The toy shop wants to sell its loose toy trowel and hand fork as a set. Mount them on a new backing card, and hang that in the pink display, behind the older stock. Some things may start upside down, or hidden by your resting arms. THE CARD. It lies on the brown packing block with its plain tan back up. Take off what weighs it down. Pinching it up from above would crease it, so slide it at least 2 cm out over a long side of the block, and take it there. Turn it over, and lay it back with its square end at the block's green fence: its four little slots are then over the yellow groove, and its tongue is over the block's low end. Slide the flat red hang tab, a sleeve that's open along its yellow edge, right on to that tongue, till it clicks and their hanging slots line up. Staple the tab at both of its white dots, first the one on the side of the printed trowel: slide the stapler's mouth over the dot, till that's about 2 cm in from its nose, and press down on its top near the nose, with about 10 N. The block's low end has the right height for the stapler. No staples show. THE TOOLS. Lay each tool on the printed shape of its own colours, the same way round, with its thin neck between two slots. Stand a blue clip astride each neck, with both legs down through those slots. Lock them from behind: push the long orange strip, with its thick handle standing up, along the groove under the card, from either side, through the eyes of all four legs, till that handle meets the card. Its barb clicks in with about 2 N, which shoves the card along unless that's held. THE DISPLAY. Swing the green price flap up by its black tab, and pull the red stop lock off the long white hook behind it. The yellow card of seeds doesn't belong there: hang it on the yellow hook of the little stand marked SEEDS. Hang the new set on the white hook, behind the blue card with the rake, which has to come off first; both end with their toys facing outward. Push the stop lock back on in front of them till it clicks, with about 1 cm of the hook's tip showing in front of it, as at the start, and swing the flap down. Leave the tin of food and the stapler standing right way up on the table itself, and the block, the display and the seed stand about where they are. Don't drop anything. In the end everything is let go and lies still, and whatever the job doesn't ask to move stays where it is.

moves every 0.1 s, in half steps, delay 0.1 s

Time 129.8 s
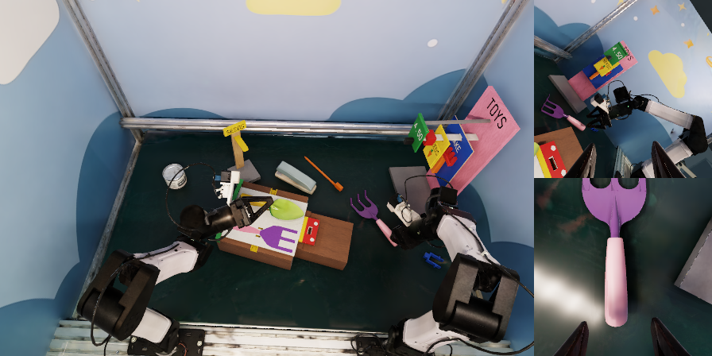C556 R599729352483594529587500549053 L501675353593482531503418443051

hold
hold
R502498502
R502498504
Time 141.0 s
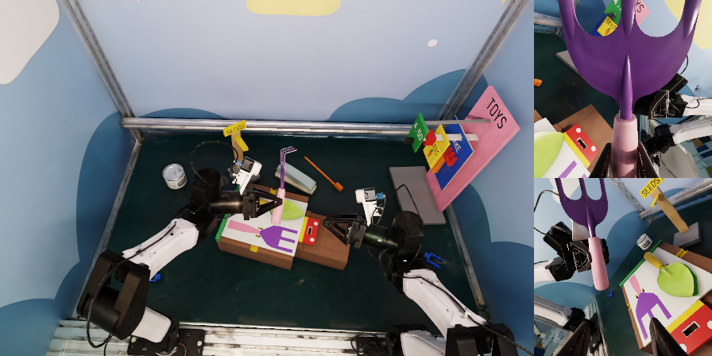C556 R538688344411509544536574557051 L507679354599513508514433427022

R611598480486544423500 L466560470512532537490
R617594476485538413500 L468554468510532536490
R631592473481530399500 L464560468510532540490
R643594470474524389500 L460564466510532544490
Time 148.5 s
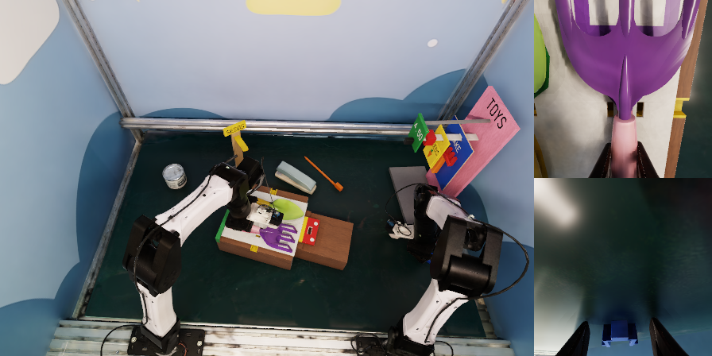C556 R621740340530593477560500580051 L484717354516599495473500404022

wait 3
L496490492496500502490
L493482488494500502490
L496480492
L498478494498500502490
L500480494
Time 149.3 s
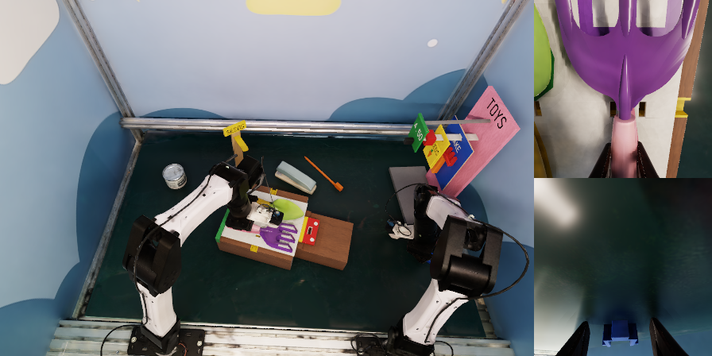C556 R621740340530593477560500580051 L485716354516599496472501404022

L495486490
L495492490
L496498492
L496502492
L498504494
L496504492
L495504490
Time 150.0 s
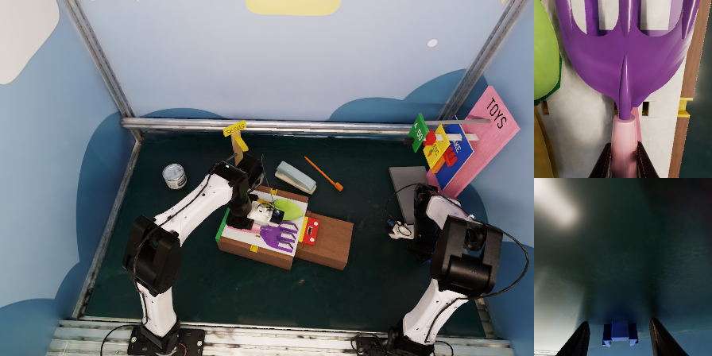C556 R621740340530593477560500580051 L485716355517598497472502404022

L493504490494498502490
L493504488494498502490
L493504488494498504490
L493504488494498502490
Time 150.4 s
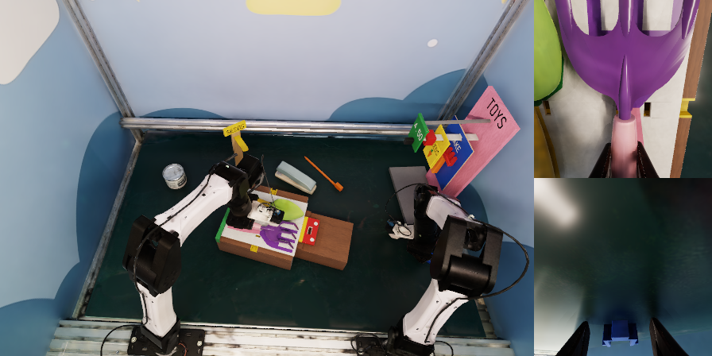C556 R621740340530593477560500580051 L485716355517598498472503404022

L493502490494498502490
L495502490
L496502492
L498502494
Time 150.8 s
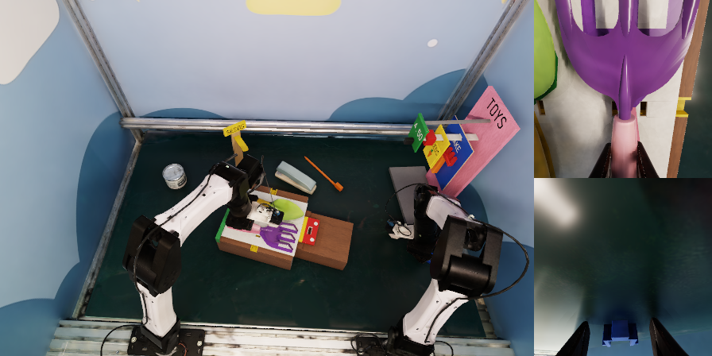C556 R621740340530593477560500580051 L485716354516599496472501404022

hold
hold
R500500500500500500460 L500504498
R500500500500500500460 L500508498
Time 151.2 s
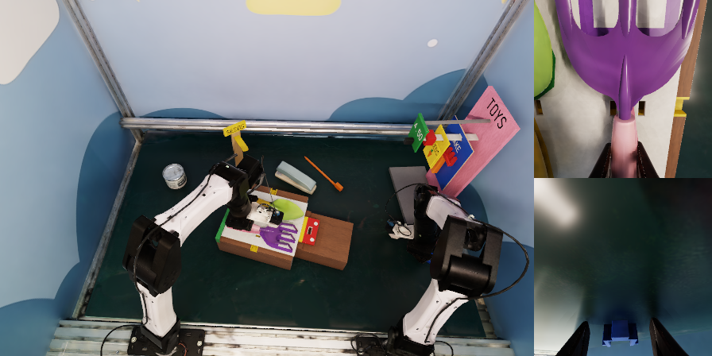C556 R621740340530593477560500580042 L484716354516599496473500404022

R500500500500500500474 L502506498
R500500500500500500492
R500500500500500500494
R500500500500500500494
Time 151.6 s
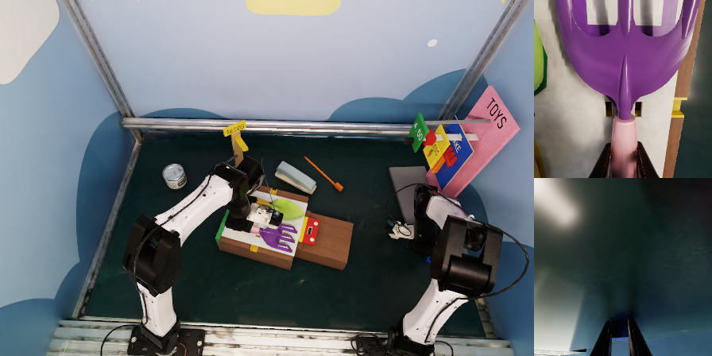C556 R621740340530593477560500580013 L484717353516599495473499404022

R500500500500500500494 L502500502502500500524
L502500502502500500524
L502500502502500500517
L504498504
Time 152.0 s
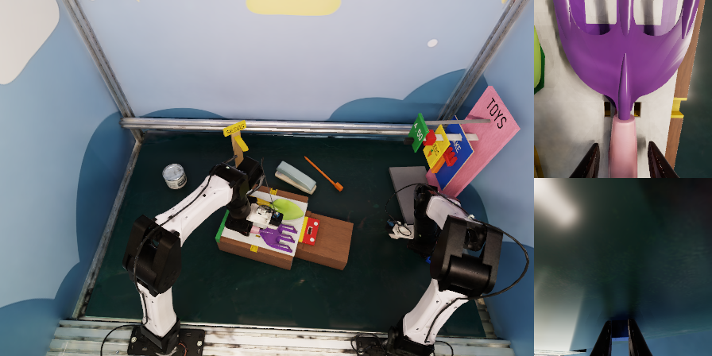C556 R621740340530593477560500580013 L484717353515599494473499404044

L502498504
L502498504
R500460500 L502458504504502498500
R498418498502500500490 L502420504508502496500
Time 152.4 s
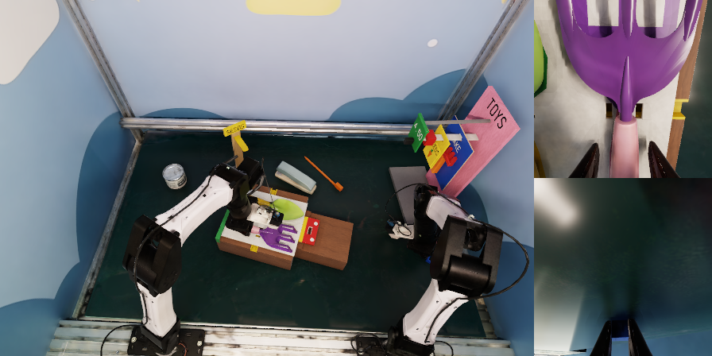C556 R620740340530593477560501580013 L484717353516599495473499404045

R454394508511500517490 L495382518517502481500
R407382515520502535490 L483362527522502469500
R353390522525500557490 L487364565547512439500
R319402526528500571490 L496370608571518412500
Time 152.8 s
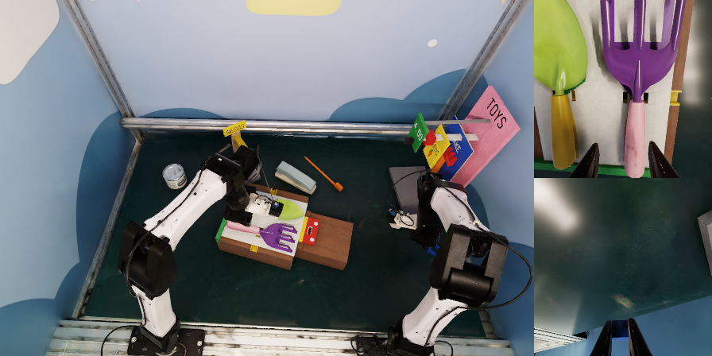C556 R615726344524596484558499581013 L485704357525597503474509404045

R311412528528500573490 L491394625585520405500
R313412532528500573490 L489412625589520409500
R320410540532498570490 L484430615586518421500
R322408545534498570490 L479436605585516431500
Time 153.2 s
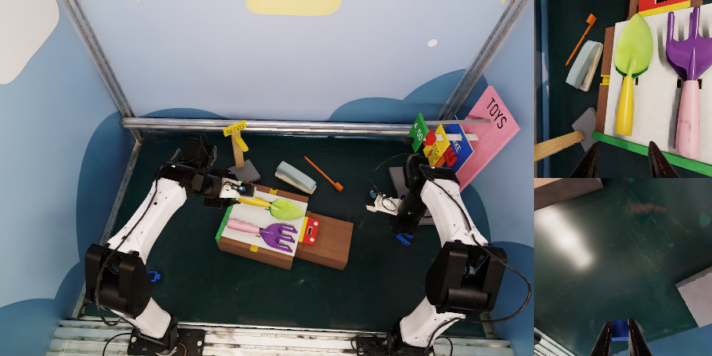C556 R588713350495600497553505585013 L477696371560574529486545412045

R322408549536496570490 L477460589571514440500
R323406555538494570490 L474480577559510447500
R323402563542494572490 L477508559542508460500
R323396567544494574490 L476540543526504469500
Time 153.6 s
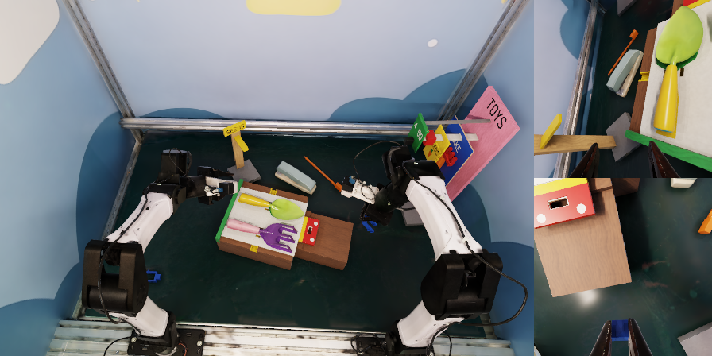C556 R563703356467594509546508588013 L472699382577547543501566425045

R319398570544494578490 L487542529519502481500
R315398570544494580490 L495536520517502489500
R314406574544492582490 L499506518518502493500
R314414576544492582490 L499490516516502495500
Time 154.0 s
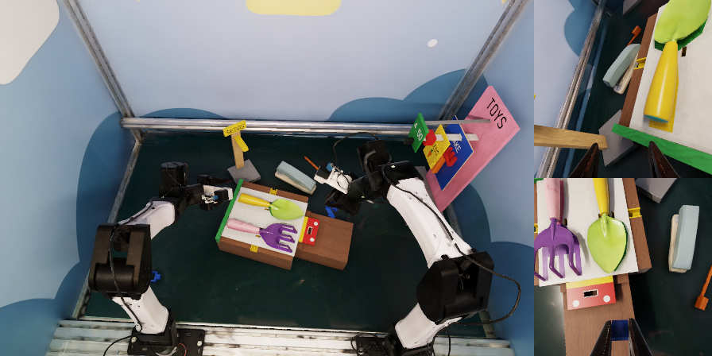C556 R537695363441579520540507591013 L470710385581539544507568427045

R321418567542488578490 L499482514514502495500
R327424561542486574490 L499484512510502495500
R354452544533484562490 L499488510508502496500
R381474526525484551490 L496490508508502498500
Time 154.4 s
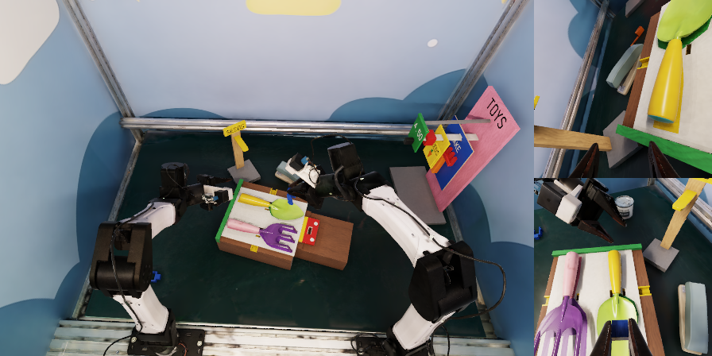C556 R511691370421555526534504594013 L470710386581537545507570429045

R425498518518488537490 L496492508506500498500
R455512512515492527490 L496494506
R477518511515494521490 L496496504
R487520513517496515490 L496498502
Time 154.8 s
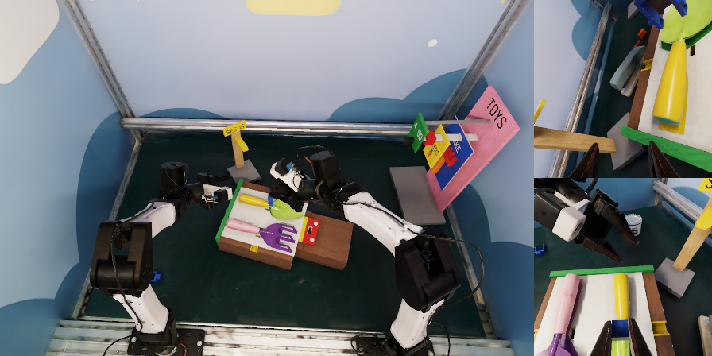C556 R500698372415546525531506595013 L470708386582535546508572431045

R487500511517496515490
R488482509517496515490
R488468509517496515490
R488470507513496513490
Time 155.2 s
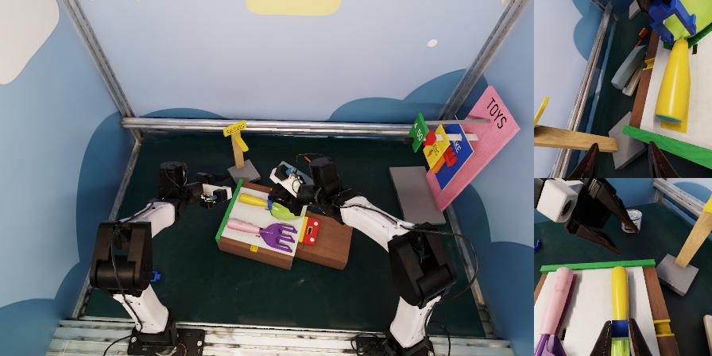C556 R500703373414544526531505595013 L470708387582534546508572432045

R490472505511496513490
R490474505511496511490
R490476503511496511490
R492478502509496510490
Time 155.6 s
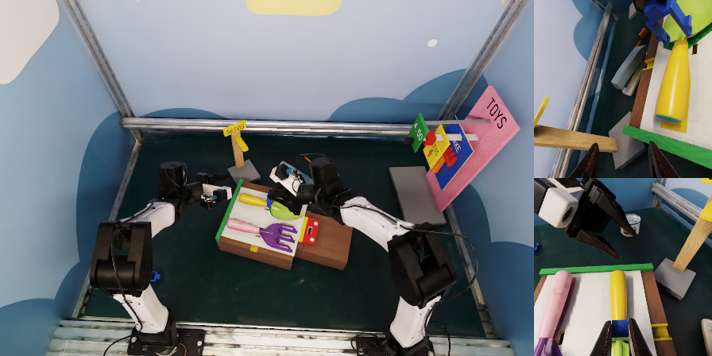C556 R499701373413542526531503595013 L470708387582534546508572432045

R494482502506496508490
R496486502506498506490
R498492502
hold
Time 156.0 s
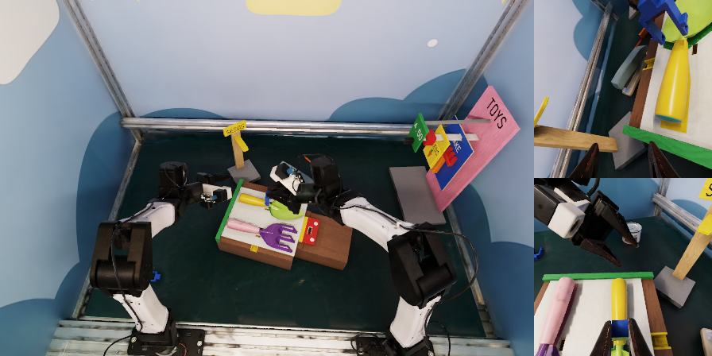C556 R498699374411538526529501596013 L470708387582534546508572432045

hold
hold
hold
R502512498
R502520498
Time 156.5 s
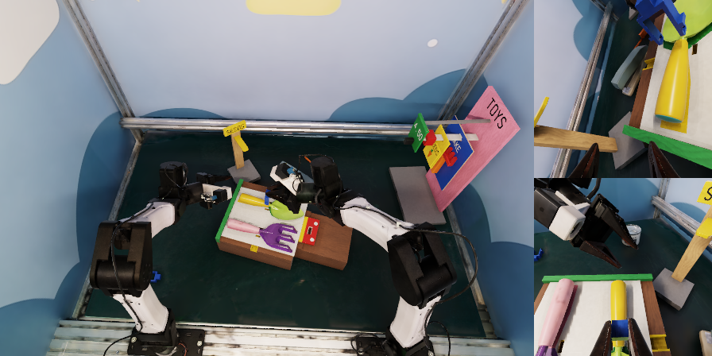C556 R498699374411537526529501596013 L470708387582534546508572432045

R502526498
R500520500502502500490
R498518504
R498520506
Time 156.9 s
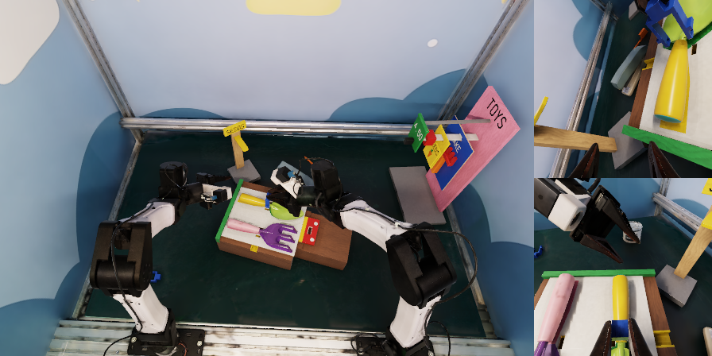C556 R499702373411537526529501596013 L470708387582535546508572431045

R498522508
R500524508
R500518506
R500512506
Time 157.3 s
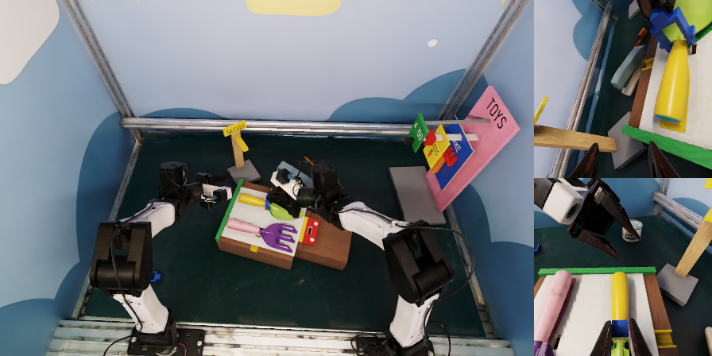C556 R498704373411537526529501596013 L470708387582535546508572431045

R500508506
R500508506
R502508504
R502510504
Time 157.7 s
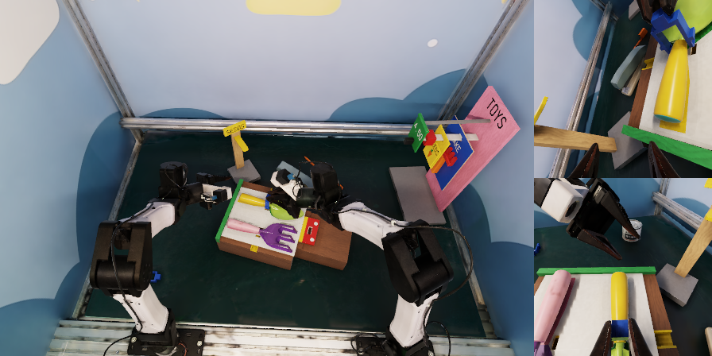C556 R498704373411537527529500596013 L470708387582535546508572431045

R502508504
R502506504
R502504504
hold
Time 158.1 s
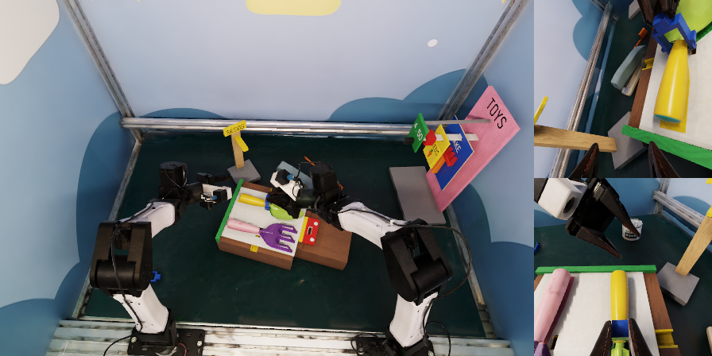C556 R498705373411537526529501596013 L470708387582535546508572431045

hold
R502500504
R502500506
R500500506
R500500504
R498496504
R500494504
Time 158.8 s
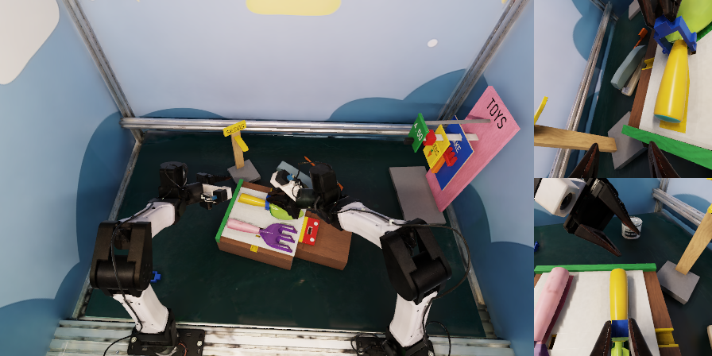C556 R498706373411538527529501596013 L470708387582535546508572431045

R500494504
R498494504
R498494502
R498494502
R498494502
R500494502
R500496502
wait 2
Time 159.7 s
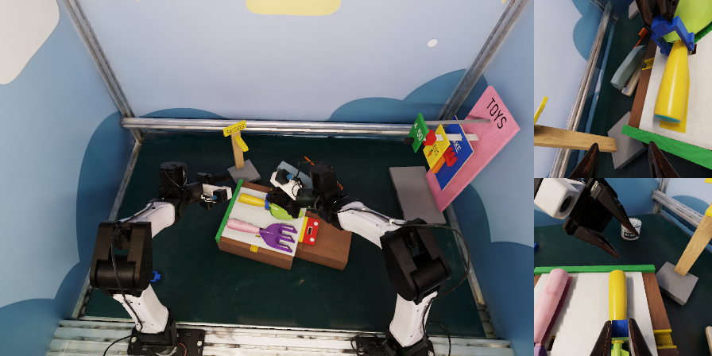C556 R498705374411537527529500596013 L470708387582535546508572431045

hold
R498506498502498498490
R498512496504498494490
R500518494504498494490
R504522494
R504522492
R502526496498500498490
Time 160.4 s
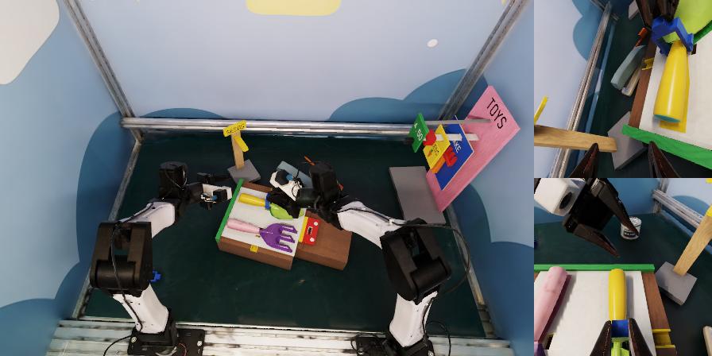C556 R498706374412538527529498596013 L470708387582535546508572431045

R500530498
R500528498
R502528496
R502528496
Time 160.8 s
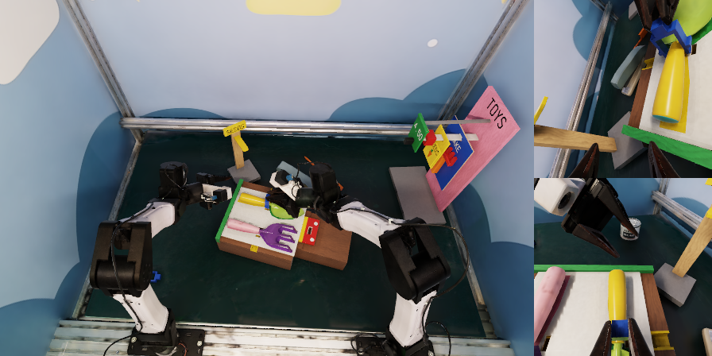C556 R498706374411537527528497596013 L470708387582535546508572431045

R502528494
R502528494
R502528494
R504528494
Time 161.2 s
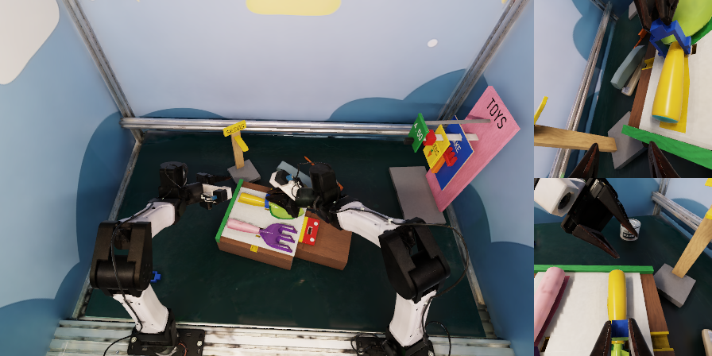C556 R498706375411537527528497596013 L470708387582535546508572431045

R504526494494500498490
R504526494494500496490
R504526494492500496490
R506526494492502496490
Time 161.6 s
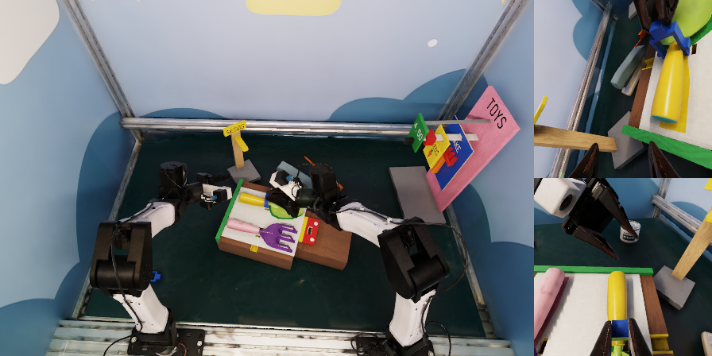C556 R498706375411535528528496596013 L470708387582535546508572431045

R506526494492502494490
R506526494492502494490
R506526494490502495490
R506526494490502495490
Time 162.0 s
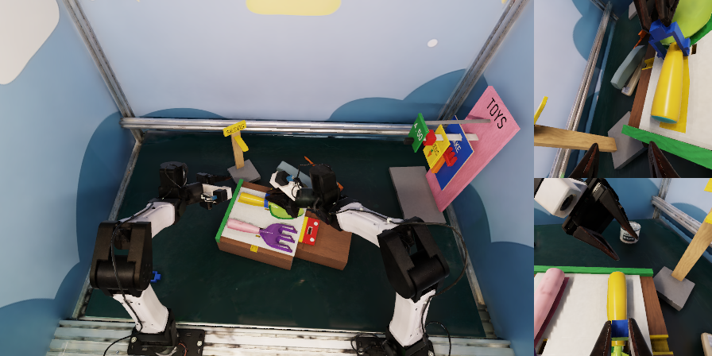C556 R498706375410535528528495596013 L470708387582535546508572431045

R506510494490502495490
R506494492492502496490
R506496492492502496490
R504496492490502497490
R506496492490502497490
R506496492492502496490
R506496492492500496490
R504496492492500496490
R504496492492500496490
R504498492494500496490
R504496494
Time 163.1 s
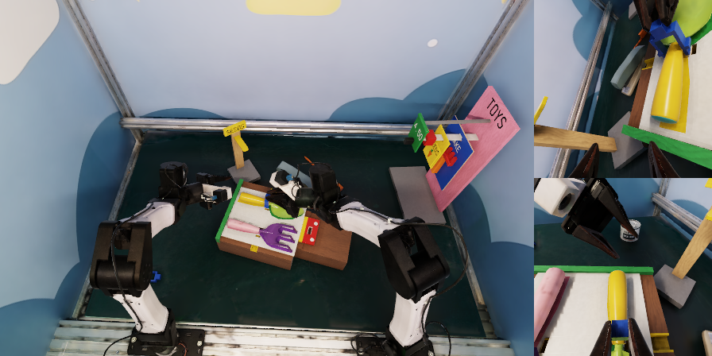C556 R498706374411537527528497596013 L470708387582535546508572431045

R502496496
R500496498
R498490502
R498490502
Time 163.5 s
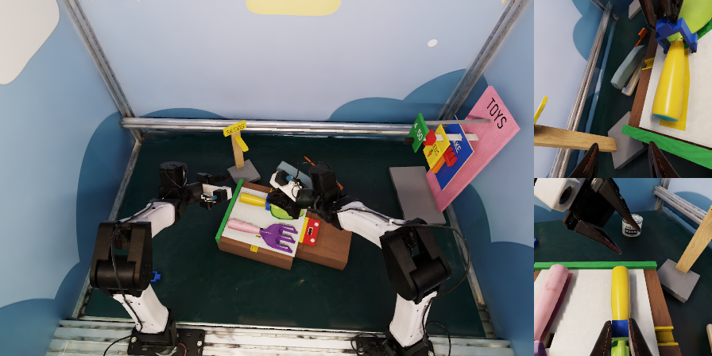C556 R499707373412539526528500596013 L470708387582535546508572431045

R498490502
R502498500502502502490
R506504498
R508508496500504500490
R508514496
R506520498
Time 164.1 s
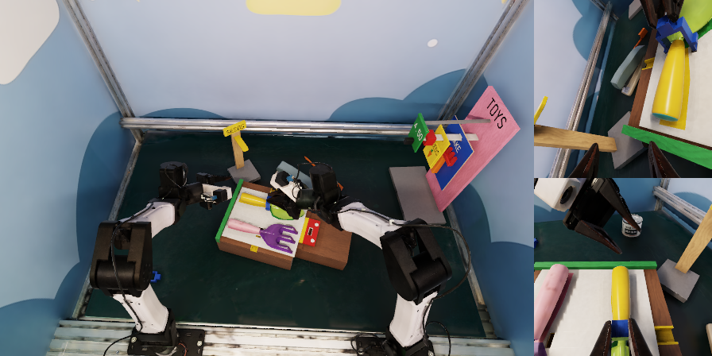C556 R499707373412539527529500596013 L470708387582535546508572431045

R504524498
R500522500
R496520502500500500490
R496520502
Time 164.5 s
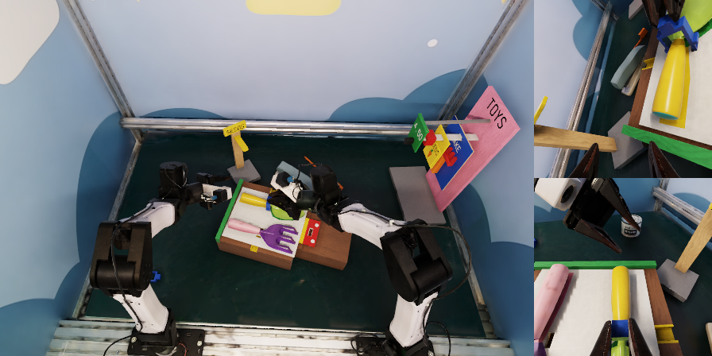C556 R499707373412538527529499596013 L470708387582535546508572431045

R496520502
R498520502
R498520502
R496520502
R498518502
R500518500
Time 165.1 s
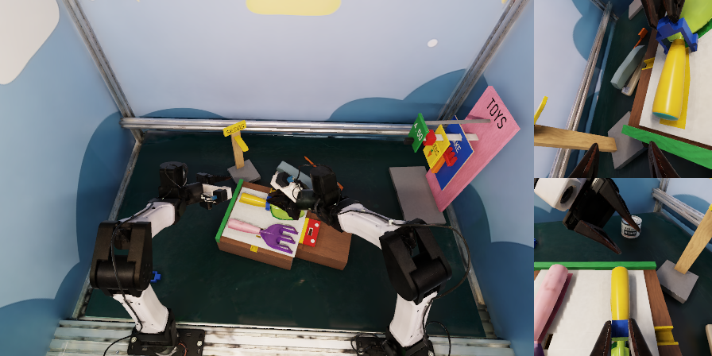C556 R498708373411538527529499596013 L470708387582535546508572431045

R502510500
R504502500
R504502500
R498490502502498502524 L485510483493496514500
R492478502504494502524 L470522466485492527500
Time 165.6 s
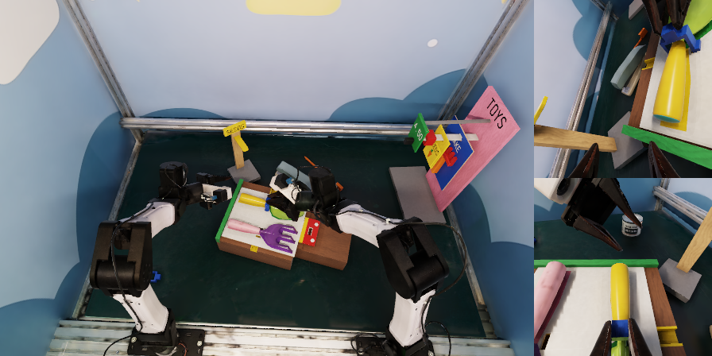C556 R498709373411538527529499596015 L470709386581535546508572431045

R492476502504494502518 L442542425470486548500
R492468504508494504500 L418554392457482562500
R490454509512496507500 L385564364446474581508
R490450509515496509500 L364574343439468593508
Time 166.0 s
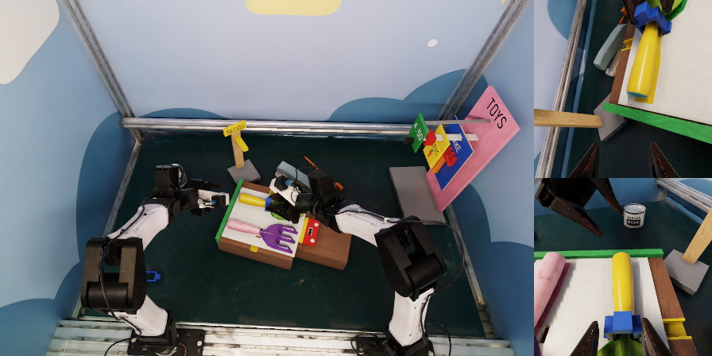C556 R499713372412541525529502596035 L462711378568556547500565424047

R498412504515496509500 L353574329437466599505
R508374502512496507500 L351566324437470603500
R521338483501500512500 L353558323437468601500
R530308464489502517500 L355550325437466597500
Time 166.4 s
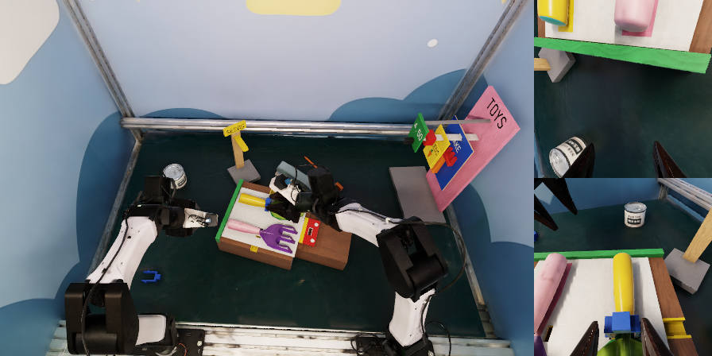C556 R499710372413543524529504596035 L442715358526588540490544411053

R522364423443512521500 L365544337443464593500
R508438391397520521500 L374536348450462587500
R495490376375520521500 L399548361452472573500
R487510372373518519500 L419558372453480559500
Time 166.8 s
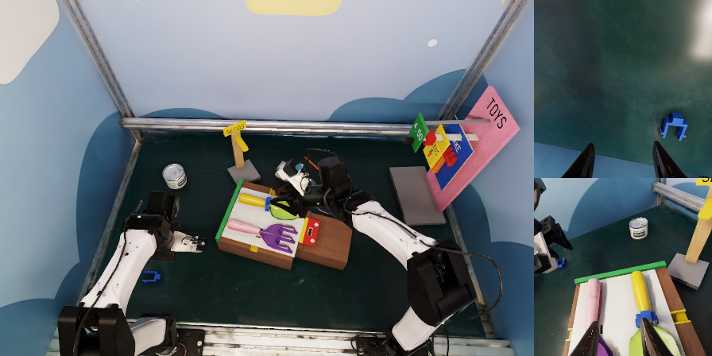C556 R502694363412542521535530589035 L424721338481596519493518402053

R486496377381516518500 L449568411464488536500
R488474382389516522500 L471568447479492521500
R489464396415512522500 L485548477489496511500
R489466408437506521500 L492526492494498506500
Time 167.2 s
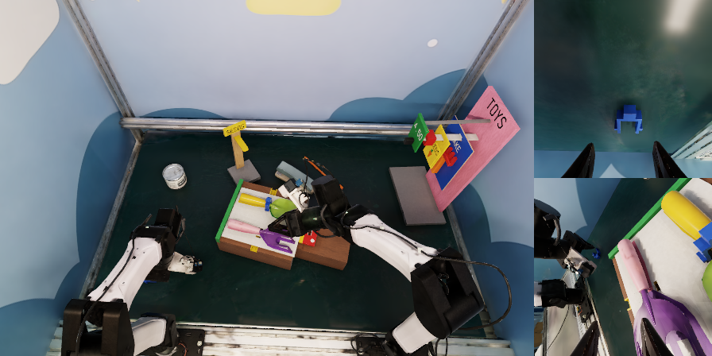C556 R501702345412547503542576549035 L417730325465594502498502400053

R487490443459504516500 L494510496496500506500
R487510473475504513500 L493508490494500506500
R488500493491502515500 L495508484492500506500
R488486501501500514500 L495508482490500505500
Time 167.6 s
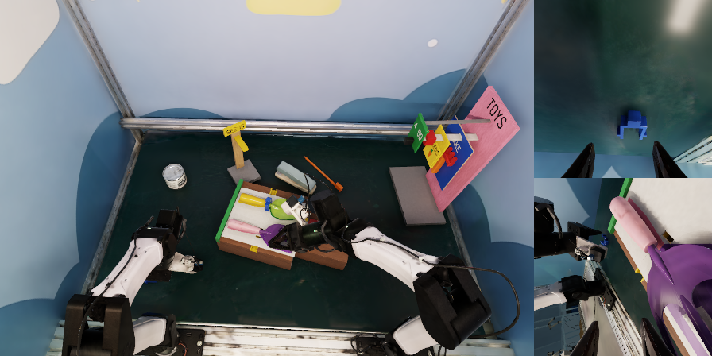C556 R501708335411546495543587524035 L417732327464593504499504400053

R486470501507496514500 L495508482492502504500
R488462503509496514500 L497506486494502502500
R488466501509494514500 L497502490
R488466501509494514500 L500500496
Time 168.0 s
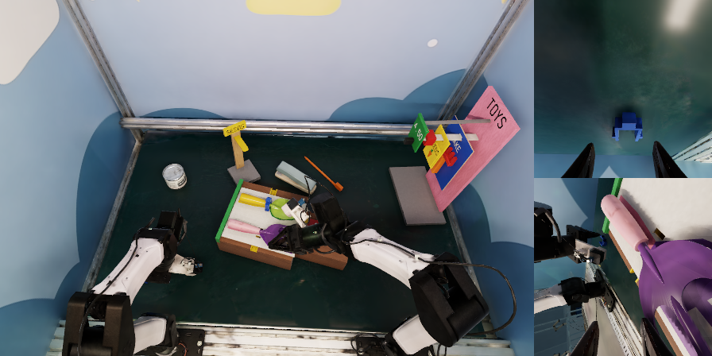C556 R501709335411545496543588522035 L416733325463593502499501400053

R490468499509494512500
R494476498506496508500
R496480498504498506500
R498484500
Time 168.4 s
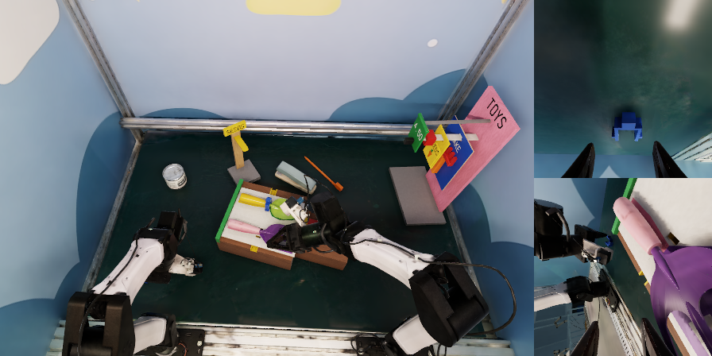C556 R500707335409541495539589524035 L416733325462593501499501400053

R500486500
R500490500
R500494500
hold
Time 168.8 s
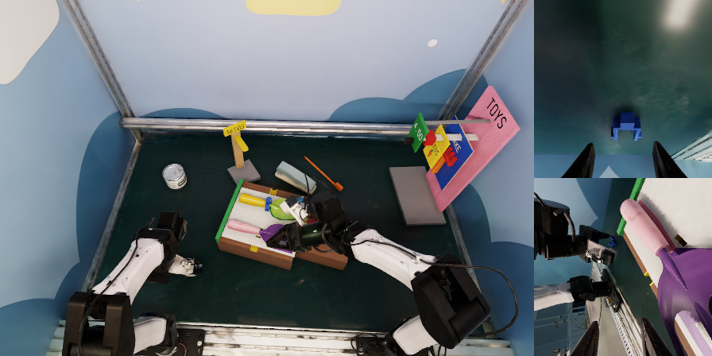C556 R499705335408540495537589526035 L416733325462593501499501400053

hold
hold
L502516498500504500500
L506534498500506500500
L504544498
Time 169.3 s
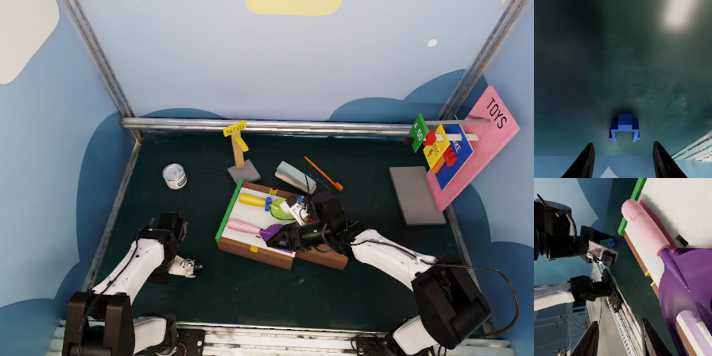C556 R499705335408540495537589526035 L416734324462593500498499400053

L502544508
L501530514
L501516518506498500500
L501504520506498500500
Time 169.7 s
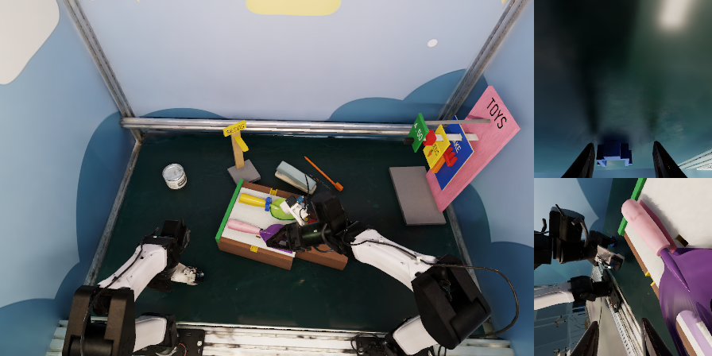C556 R499705335408540495537589526035 L416740321462593499496498400053

L501502516
L501502514
L501500514
L501500512
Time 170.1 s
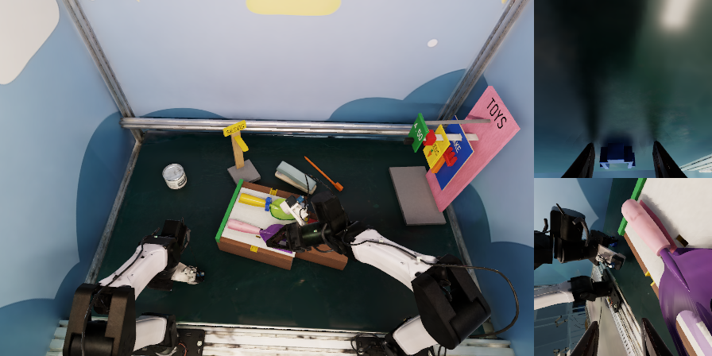C556 R499705335408540495537589526035 L417740322462593500496498400053

L501498510
L501498510
L500498508
L500498506
